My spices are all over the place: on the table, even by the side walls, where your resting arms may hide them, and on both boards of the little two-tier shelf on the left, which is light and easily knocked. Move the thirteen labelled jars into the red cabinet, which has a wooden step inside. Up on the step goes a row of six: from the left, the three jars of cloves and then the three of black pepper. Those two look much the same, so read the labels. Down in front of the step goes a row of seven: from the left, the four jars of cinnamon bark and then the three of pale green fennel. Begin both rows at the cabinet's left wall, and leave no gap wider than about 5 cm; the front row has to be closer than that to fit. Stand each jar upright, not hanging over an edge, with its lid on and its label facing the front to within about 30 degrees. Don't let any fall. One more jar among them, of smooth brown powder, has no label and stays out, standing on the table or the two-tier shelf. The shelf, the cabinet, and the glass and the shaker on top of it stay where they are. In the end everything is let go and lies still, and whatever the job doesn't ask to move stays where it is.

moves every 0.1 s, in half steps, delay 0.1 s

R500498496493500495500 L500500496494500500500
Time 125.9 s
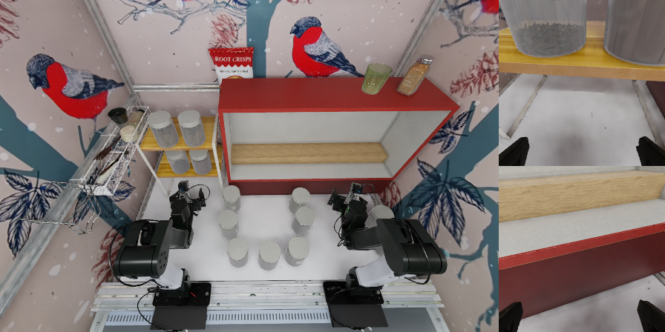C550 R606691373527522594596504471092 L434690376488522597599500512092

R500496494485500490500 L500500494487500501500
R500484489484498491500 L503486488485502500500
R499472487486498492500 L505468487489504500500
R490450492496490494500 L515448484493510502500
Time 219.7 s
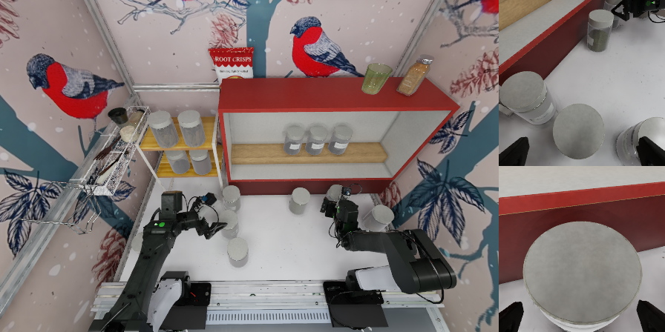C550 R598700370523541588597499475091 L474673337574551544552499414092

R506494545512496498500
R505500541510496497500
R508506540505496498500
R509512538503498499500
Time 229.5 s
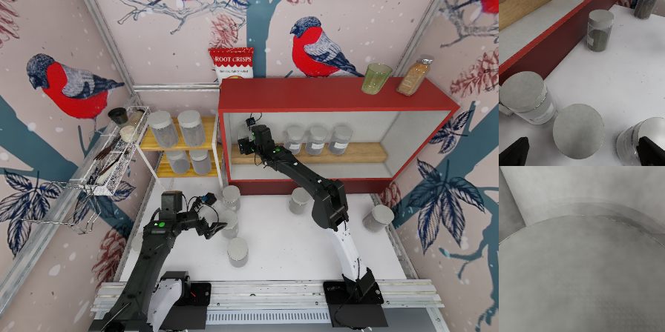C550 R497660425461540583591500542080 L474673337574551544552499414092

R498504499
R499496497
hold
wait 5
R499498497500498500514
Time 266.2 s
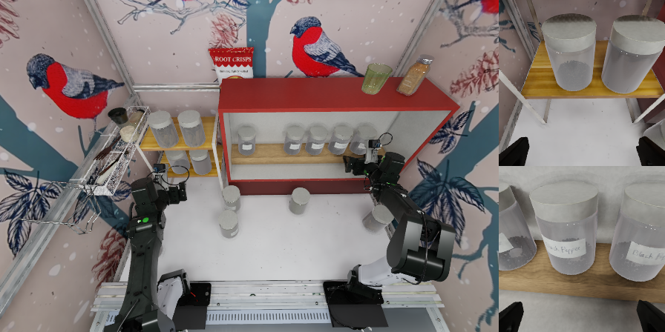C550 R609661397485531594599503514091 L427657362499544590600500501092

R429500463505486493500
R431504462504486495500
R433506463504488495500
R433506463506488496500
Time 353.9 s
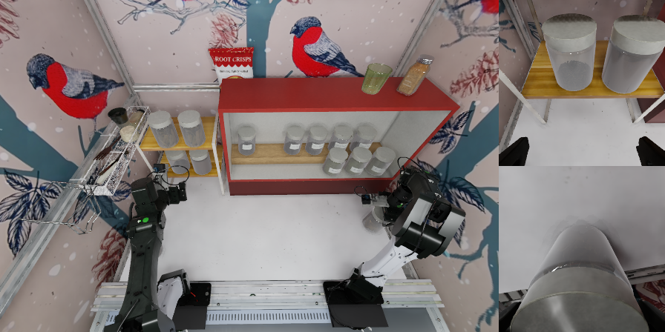C550 R639697348499600497525503597091 L427657362498544590600500502092

R500490500
R500492500
R500492500
R500492500
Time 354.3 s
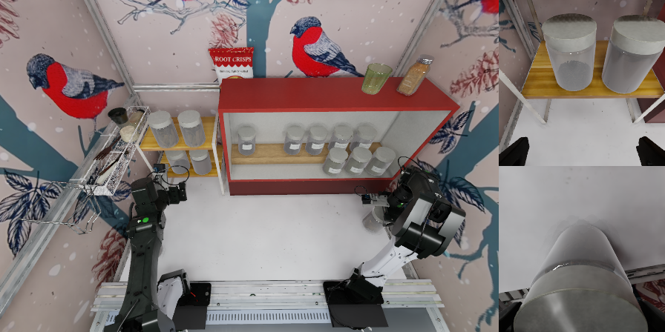C550 R639697348500600498525503597091 L427657362498544590600500502092

R500496500
hold
hold
hold
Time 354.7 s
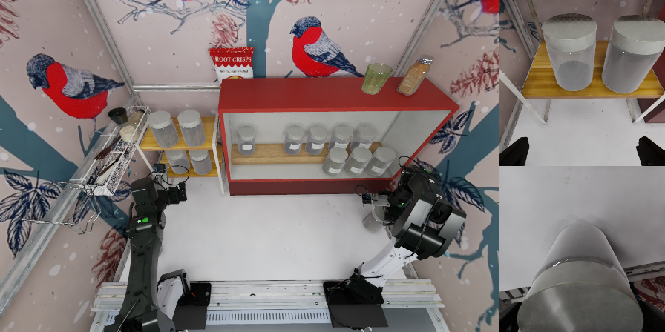C550 R639696348500600499525501597091 L427657362498544590600500502092

R500512500
R500522500
R500528500
R498530499
R502530501
R503530503503500499500
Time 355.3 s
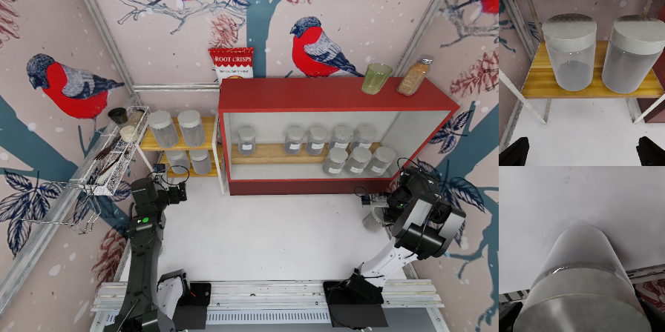C550 R639698348500600499525501597091 L427657362498544590600500502092

R501536503
R501542503
R503542503
R504542506
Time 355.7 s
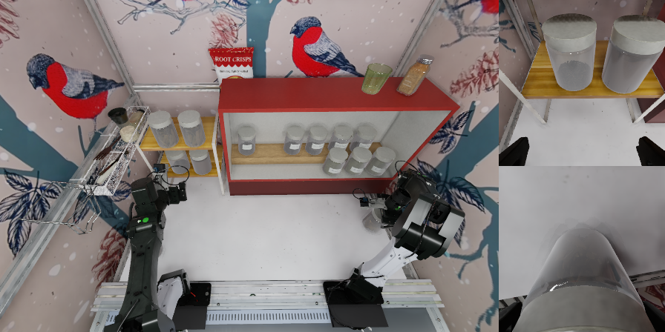C550 R639702348501600500525500597091 L427657362498544590600500502092

R500546500497500503500
R498548495494500504500
R499538497494500504500
R501524503
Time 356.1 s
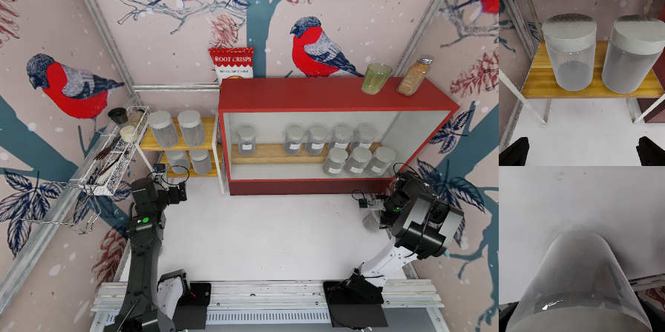C550 R639704348501600500525500597091 L427657362498544590600500502092

R503518503
R503516503
R502518501497500501494
R502518501497500501494
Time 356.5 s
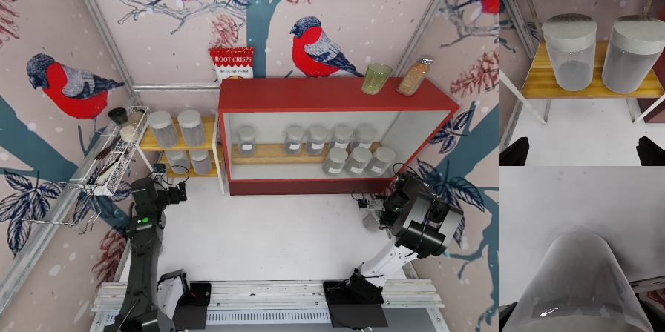C550 R639705348501600500525500597090 L427657362498544590600500502092

R502518501497500501488
R502518501497500501488
R500518500497500501488
R502516501497500501488
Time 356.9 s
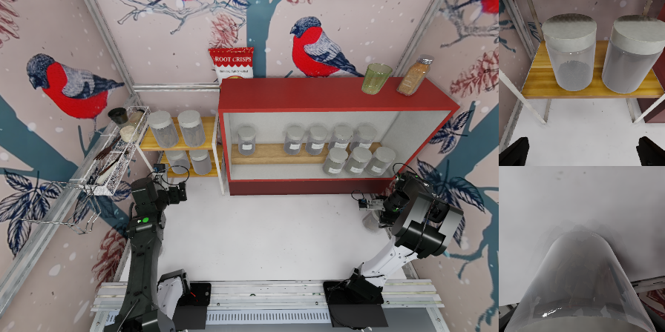C550 R639705348501600500525500597080 L427657362498544590600500502092

R500516500497500501494
R502516501497500501494
R499502497497500503494
R497488497495500502504
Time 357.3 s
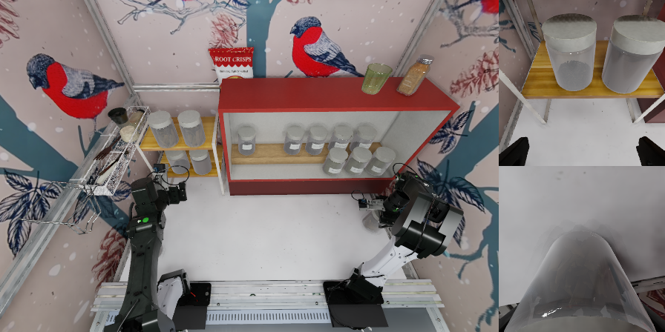C550 R639705348501600500525500597080 L427657362498544590600500502092

R499472497
R497458497
R497462497
R497474492
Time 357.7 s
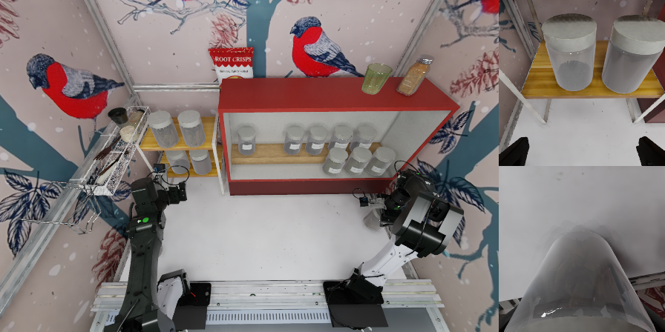C550 R640701349500600499525501597080 L427657362498544590600500502092

R495484491
R497486492
R498486495
R499486497
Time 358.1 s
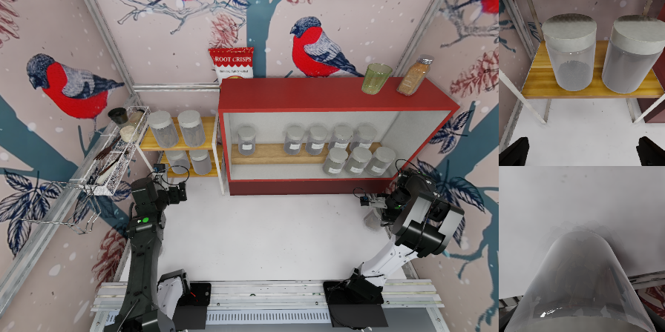C550 R639701348499600498525503597080 L427657362498544590600500502092

R499486497
R500488500
R500490500
R502492501
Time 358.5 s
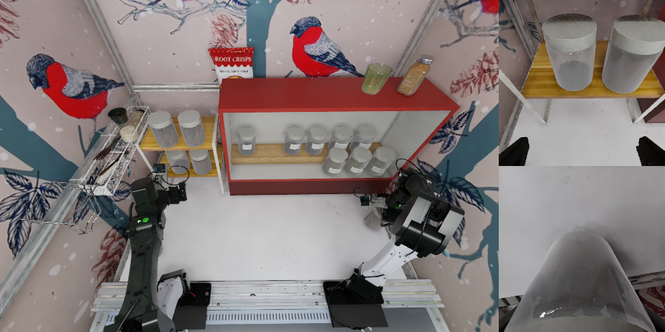C550 R639700348499600497525503597080 L427657362498544590600500502092

R502492501
R502492501
R502496501
hold
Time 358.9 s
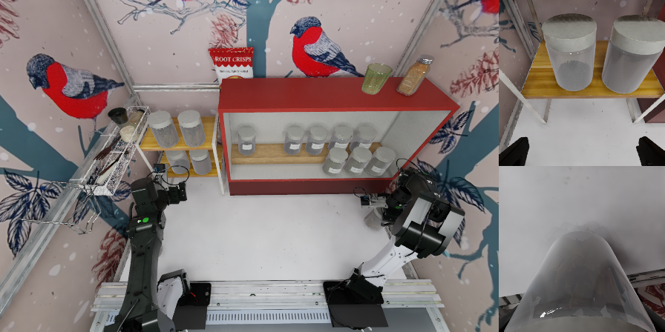C550 R639699348499600498525502597080 L427657362498544590600500502092

hold
hold
R492486503503518499500
R484468509505534498500
R467476506503548497500
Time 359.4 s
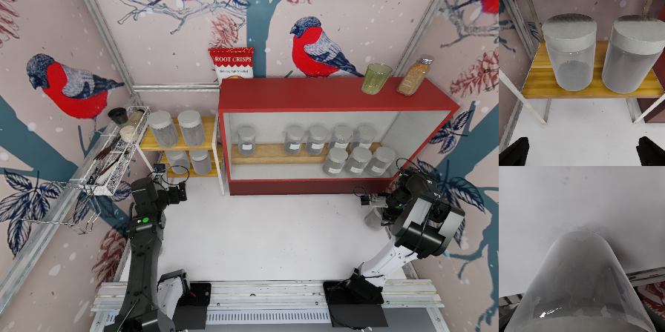C550 R638698348500600498530502595080 L427657362498544590600500502092

R455490499500556500500
R452506500499562502500
R454518501499566504500
R457520505500568504500
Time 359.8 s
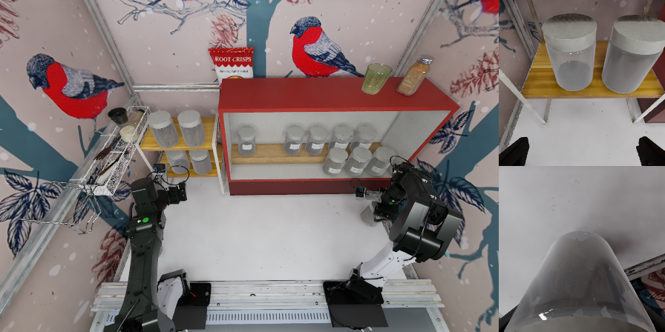C550 R632695350502600500549499587080 L427657362498544590600500502092

R460518510501568503500
R460516510504568501500
R459516512504566501500
R458516509502566501500
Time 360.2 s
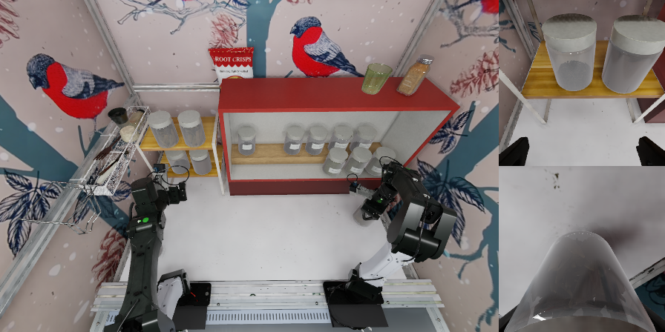C550 R625697351501600499573500569080 L427657362498544590600500502092

R460516510502564501500
R460516510502564501500
R460514508502564501500
R460512508502564501500
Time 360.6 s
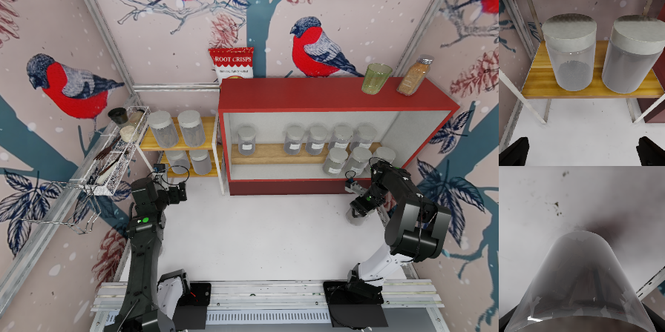C550 R617698352501600499590500543080 L427657362498544590600500502092

R460510508502564501500
R461508506502564501500
R459508505502564501500
R459506505502566501500
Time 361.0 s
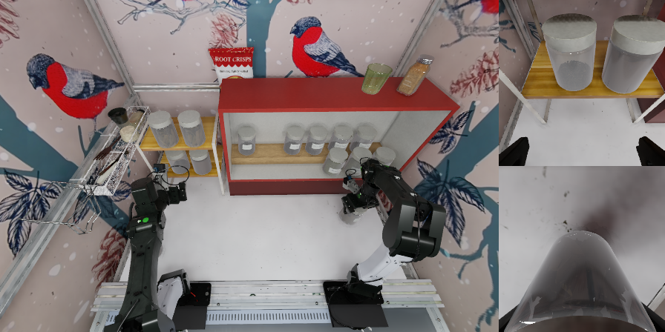C550 R610697354501600499599499516080 L427657362498544590600500502092

R459504505502566501500
R460506508502566501500
R460506510501564503500
R460508514501562503500
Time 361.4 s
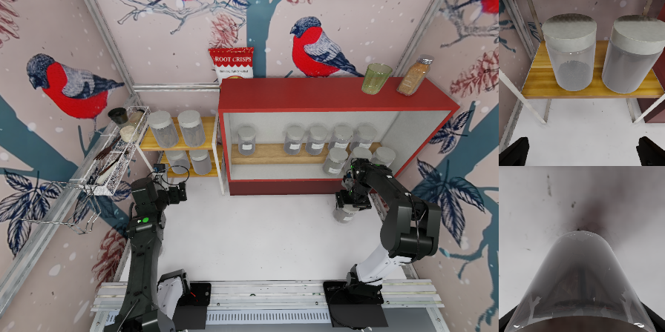C550 R602697355501600499599499488080 L427657362498544590600500502092

R458510518502560501500
R459516522502554501500
R460520525504548501500
R475524525502538501500
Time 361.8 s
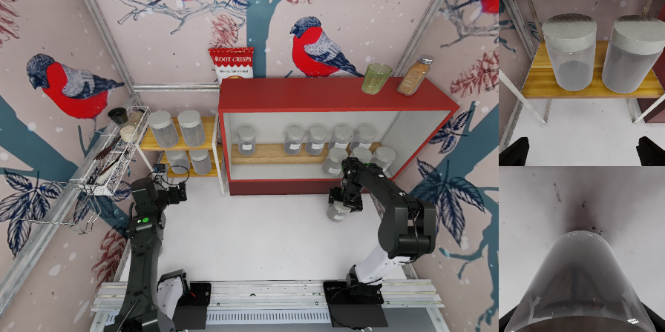C550 R595697356501600499594499465080 L427657362498544590600500502092

R483532517500530500500
R489536513499522502500
R490538509497518501500
R490540503496514500500
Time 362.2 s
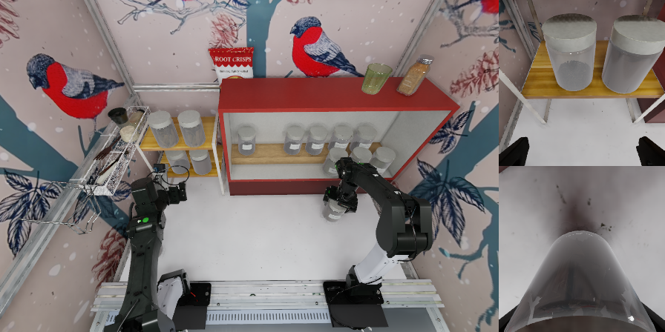C550 R592698357501600500589499455080 L427657362498544590600500502092

R490544498494512500500
R493546497496508500500
R496546499495506502500
R499546502
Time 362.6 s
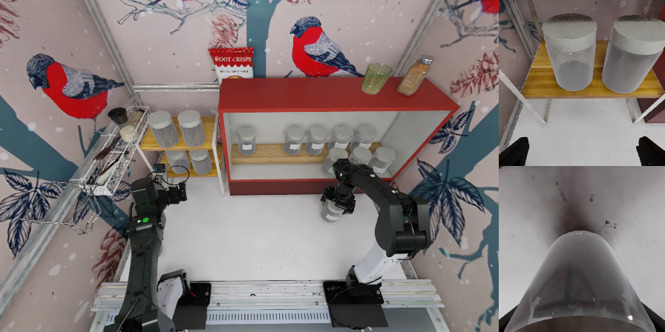C550 R591701356501600499587499451080 L427657362498544590600500502092

R499538504
R499534502
R500530500
R500528500
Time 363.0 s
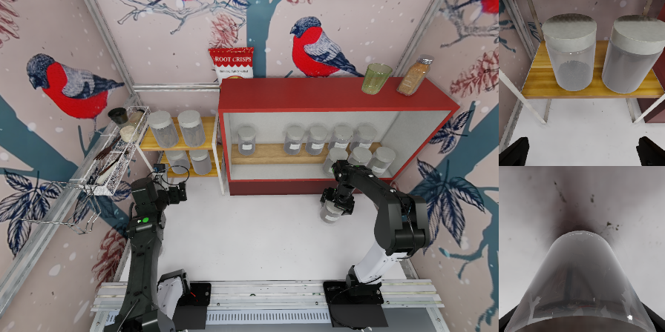C550 R591702357501600499587499450080 L427657362498544590600500502092

R498528499
R500528500
R501524498
R500516500
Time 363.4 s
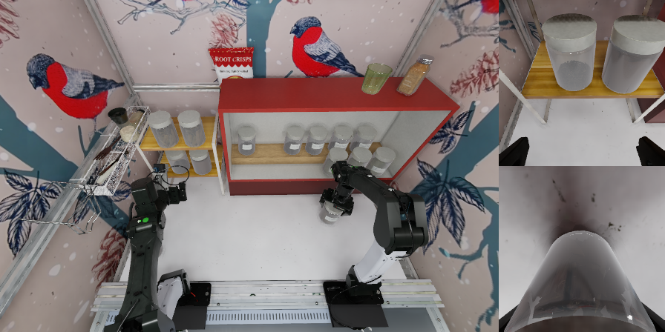C550 R591704357500600497587498450080 L427657362498544590600500502092

R500510500
R502510501
R502510501
R500510500500500500514
R500510500500500500512
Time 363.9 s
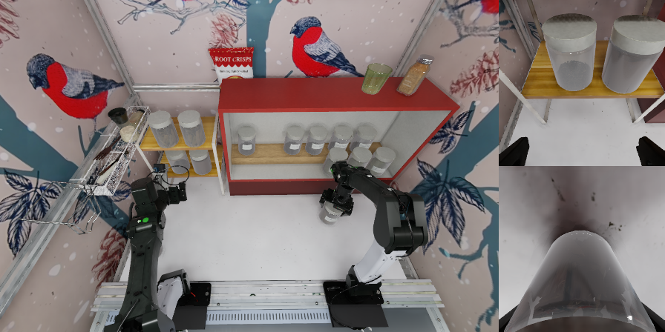C550 R591705357500600498587499450083 L427657362498544590600500502092

R502508501500500500509
hold
R500494500
R500494500
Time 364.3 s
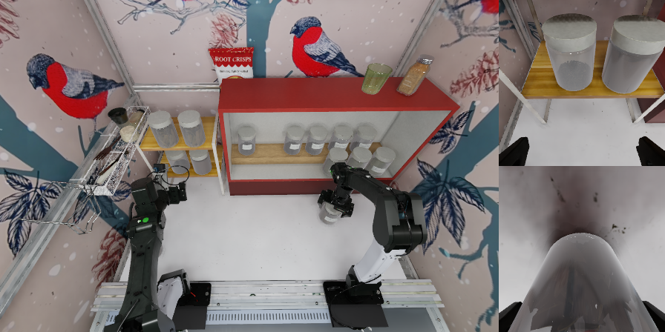C550 R590707357500600497586499450091 L427657362498544590600500502092

R500466494
R501440492
R501426492
R500422494
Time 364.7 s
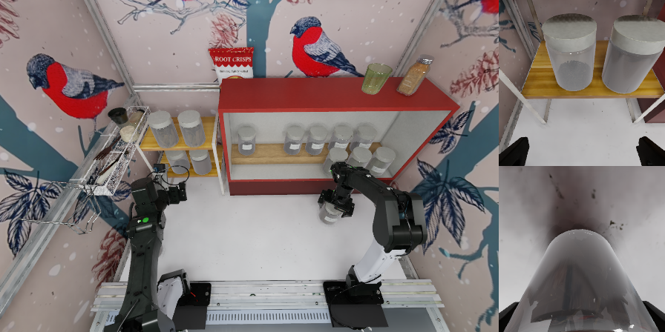C550 R590703357500600497586498450091 L427657362498544590600500502092

R501426486500500500500
R500432478
R501426486498500499500
R502416494503500497500
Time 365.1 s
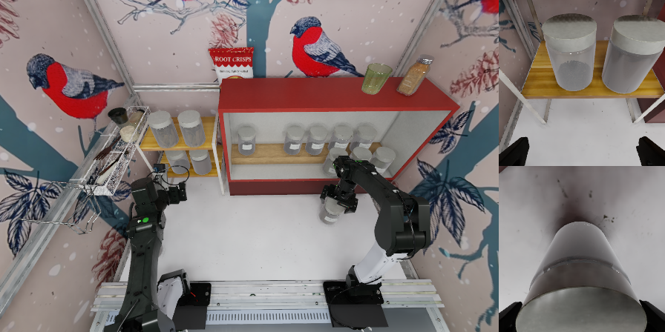C550 R590695356500600496586498450091 L427657362498544590600500502092

R505412509516502493500
R509416516524502488500
R509438504531502482500
R504458495537502476500
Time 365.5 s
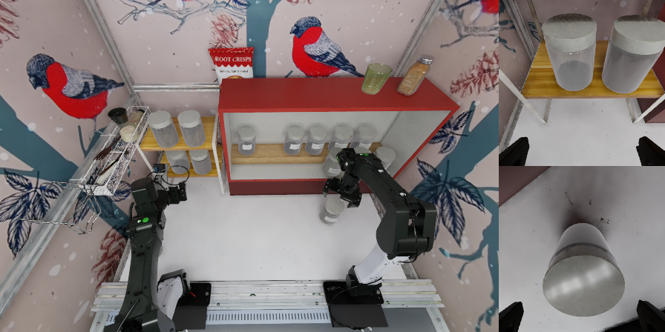C550 R591686358501600503586500449091 L427657362498544590600500502092

R497472481543500472500
R495478481548500472500
R496478488550500471500
R497478492552500471500
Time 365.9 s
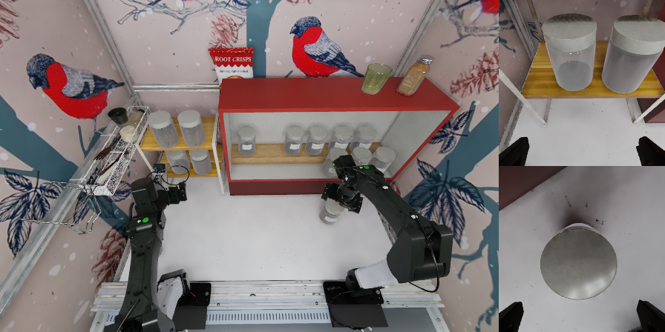C550 R588684351513597522588499452091 L427657362498544590600500502092

R497482492553500474500
R496484490553500474500
R495484491555500476500
R495482496556500479500
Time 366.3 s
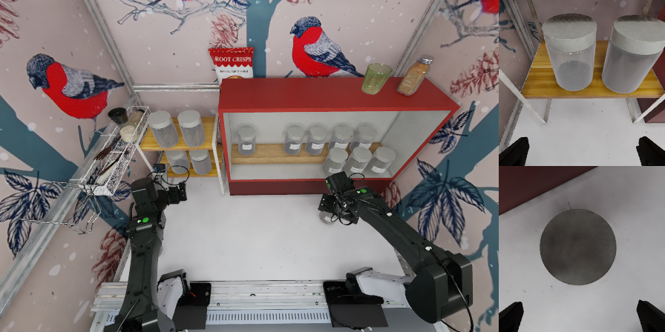C550 R585685345522588541590498457091 L427657362498544590600500502092

R502480505545504485500
R506482511537506489500
R507486516530506490500
R503494510525504491500
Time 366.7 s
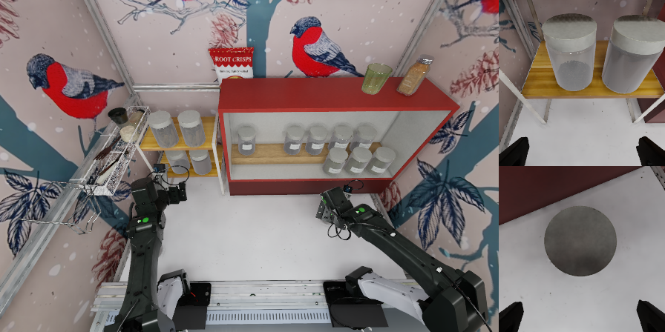C550 R584687344526580554591498458091 L427657362498544590600500502092

R502494505522502494500
R502490507522502494500
R502490505521502495500
R502492505519502495500
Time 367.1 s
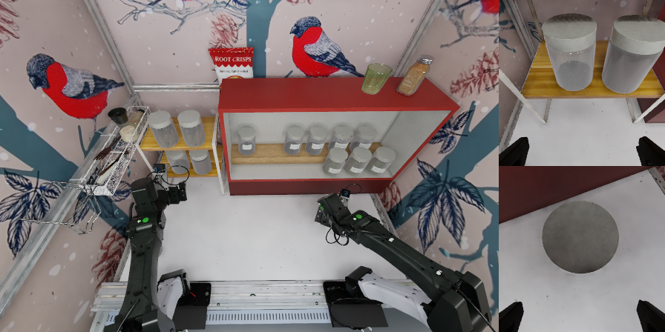C550 R584689342528577557592497460091 L427657362498544590600500502092

R503488508517504496500
R504484510516504498500
R504480512514504497500
R504482510513504499500
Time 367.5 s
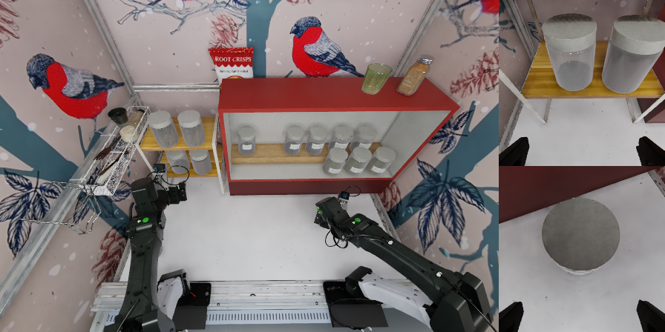C550 R584690342528576559592497460091 L427657362498544590600500502092

R503482510512504498500
R503482510512504498500
R503486508512502498500
R502488505509502499500
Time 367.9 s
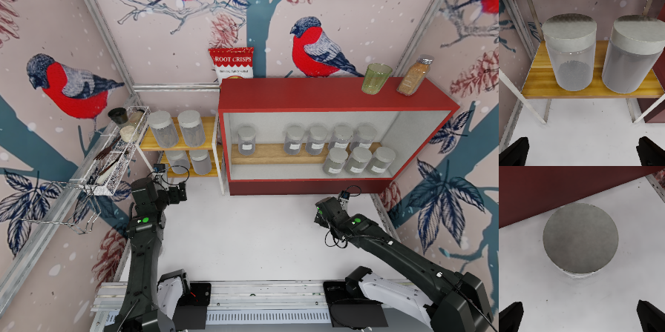C550 R584689343529574561591497459091 L427657362498544590600500502092

R501494503
hold
hold
hold
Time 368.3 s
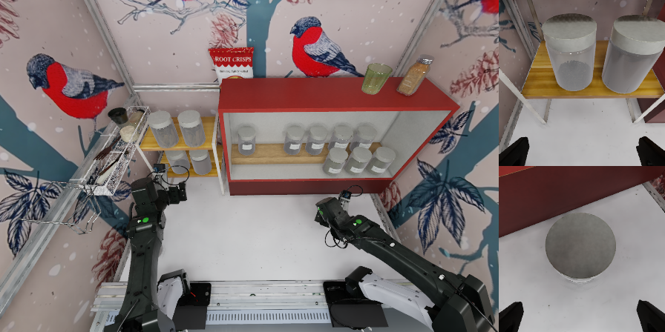C550 R584687343530571563591499458091 L427657362498544590600500502092

hold
R499520519499496502500
R500534537499492504500
R505544541497492503500
R508542540497492503500
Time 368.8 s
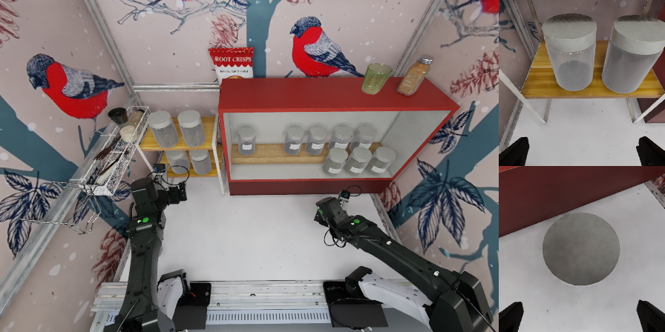C550 R586691346531572563591498458091 L427657362498544590600500502092

R499530534500492504500
R499522530500492504500
R496518526502492505500
R499516525500492504500
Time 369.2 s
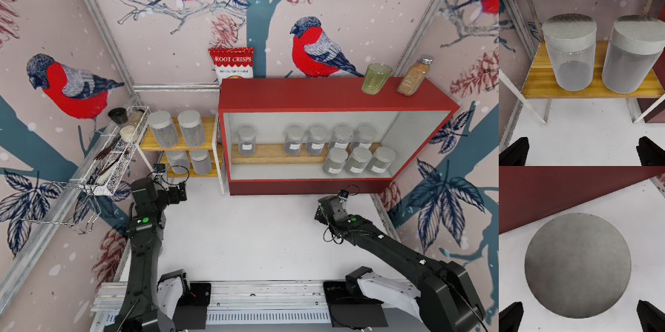C550 R588696350531572562591498458091 L427657362498544590600500502092

R497518523500494504500
R497518523499494504500
R498518521499494504500
R500518522499494504500
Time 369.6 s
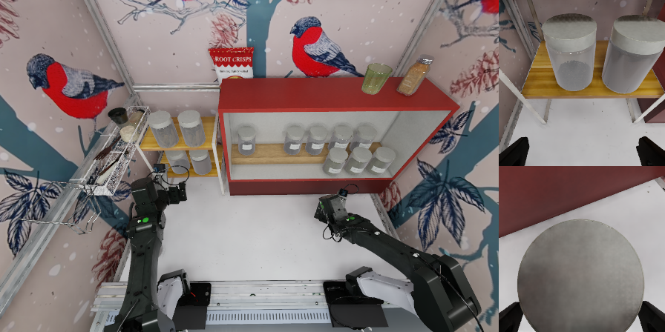C550 R589699353531572562591498458091 L427657362498544590600500502092

R500520522500494504500
R500520522500494504500
R500520522500494504500
R500518522500494504500
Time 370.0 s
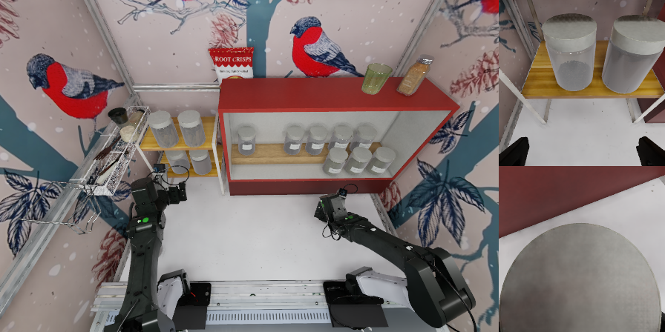C550 R590702355531572562591498458091 L427657362498544590600500502092

R500518522500494504500
R500518522500492504500
R502520518497494503500
R503524514495496502500
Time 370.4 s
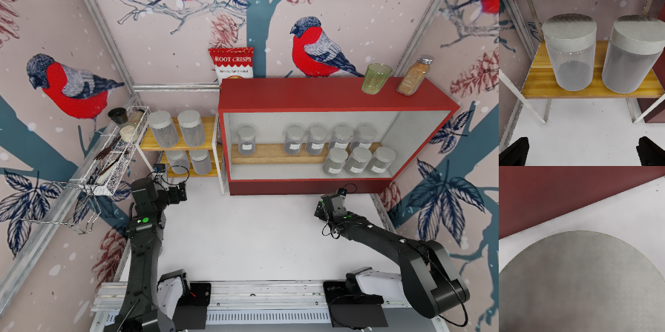C550 R591705357531572562591498458091 L427657362498544590600500502092

R499514513497496503500
R495502513500496504500
R494496510502496505500
R494496510502496505500
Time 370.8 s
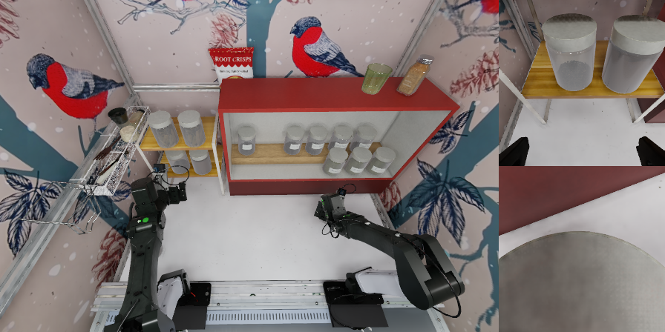C550 R592706358531573561590497457091 L427657362498544590600500502092

R494496509500496504494
R494498509500494504494
R494498509500496504488
R494498509500496504488
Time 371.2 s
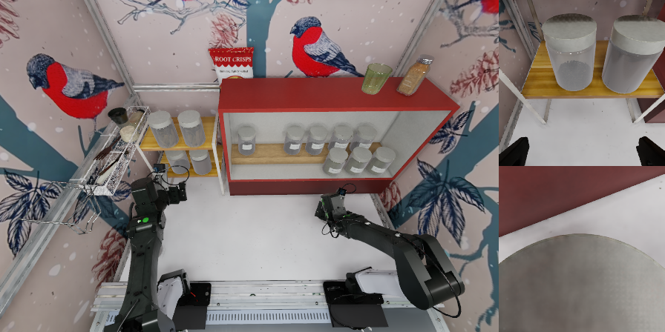C550 R592706358530573561591498458082 L427657362498544590600500502092

R495498507501496503488
R495498507501496503488
R496498505501496503494
R496498505501498503494
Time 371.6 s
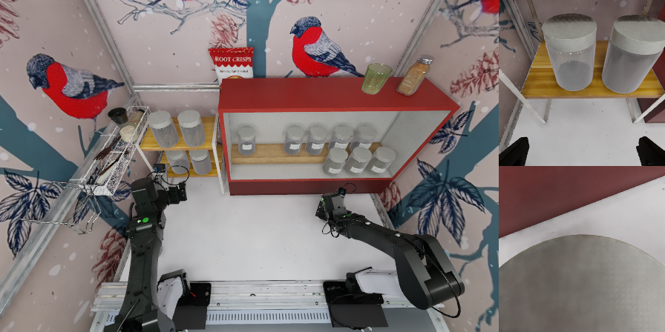C550 R591706358529573562591498459080 L427657362498544590600500502092

R497482503499498502494
R497468503499498502504
R499452502500500500500
R504440500505504498500
